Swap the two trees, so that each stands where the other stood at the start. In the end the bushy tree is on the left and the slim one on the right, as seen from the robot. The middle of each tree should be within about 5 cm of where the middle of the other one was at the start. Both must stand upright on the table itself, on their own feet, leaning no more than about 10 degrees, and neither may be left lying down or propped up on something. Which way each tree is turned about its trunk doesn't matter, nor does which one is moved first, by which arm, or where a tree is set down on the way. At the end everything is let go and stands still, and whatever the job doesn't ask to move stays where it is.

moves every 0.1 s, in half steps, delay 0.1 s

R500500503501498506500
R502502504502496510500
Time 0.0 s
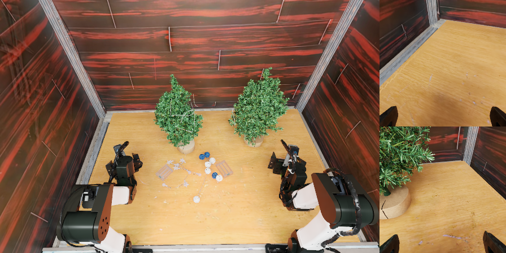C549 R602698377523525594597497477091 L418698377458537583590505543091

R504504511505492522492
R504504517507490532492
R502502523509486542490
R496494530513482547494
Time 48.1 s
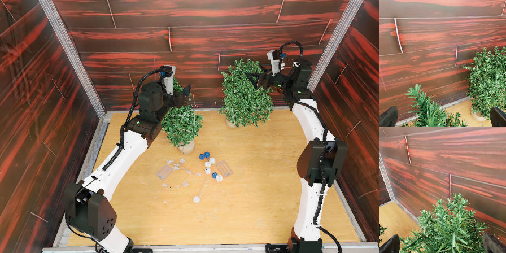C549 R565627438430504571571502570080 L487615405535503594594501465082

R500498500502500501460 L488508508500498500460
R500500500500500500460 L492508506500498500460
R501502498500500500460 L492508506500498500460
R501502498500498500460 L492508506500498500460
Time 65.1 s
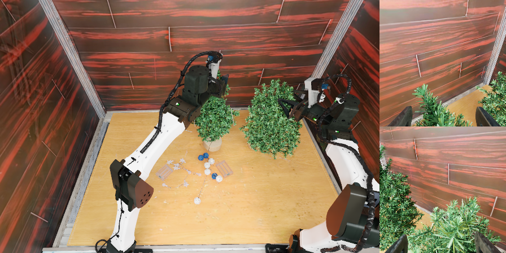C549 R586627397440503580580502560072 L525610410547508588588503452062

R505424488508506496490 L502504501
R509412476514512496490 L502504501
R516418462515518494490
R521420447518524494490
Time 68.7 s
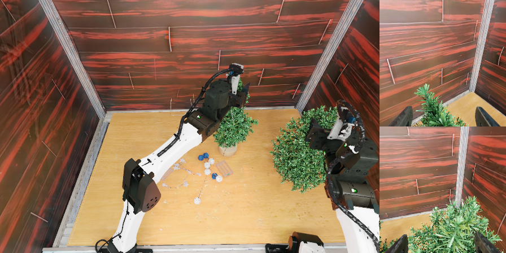C549 R605624360522507597597500478071 L544614403553498585585500447061

R494440482522500495490 L498534496489500509490
R494438482522500495490 L497534497489500509490
R495438481522500495490 L497534497489500509490
R497438482522500495490 L498534496489500509490
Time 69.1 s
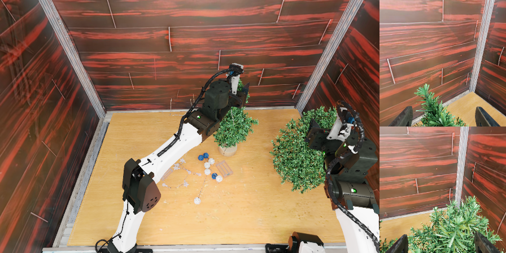C549 R605624360522507597597500478071 L544614403553498585585500447061

R497438482522500495490 L498534496489500509490
R497438482522500495490 L498534496489500509490
R497438482522500495490 L498534496491502511490
R500500500500500500490 L500500500500500500490
R500500500 L500500500
hold
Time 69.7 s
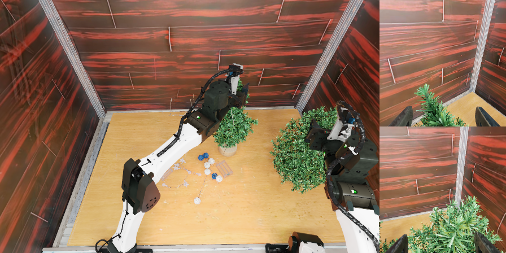C549 R605624360522507597597500478071 L543614403553498585585500447061

hold
R499494502
R500492503
R502492501
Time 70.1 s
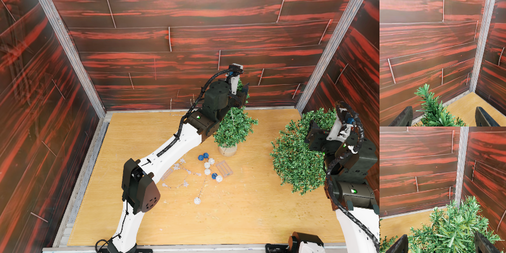C549 R605625360522509597597500478071 L543614403553498585585500447061

R500490500 L500498500
R500490500 L500494500
R500490500 L502488501
R500490500 L502480501
R500490500 L503474500
R500490500 L503468500503498497490
R500490500 L504466498505496494490
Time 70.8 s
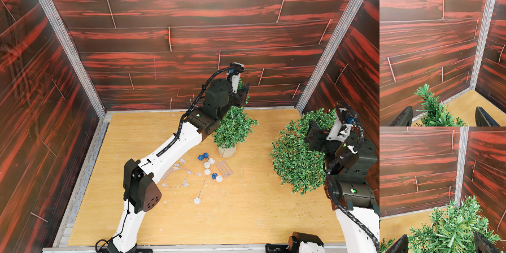C549 R605625360522509597597500478071 L544613403553502585585501447061

R500490500 L504464498506496492490
R500490500 L503468500506494492490
R500490500 L502470501505494491490
R500490500 L499472502506494490490
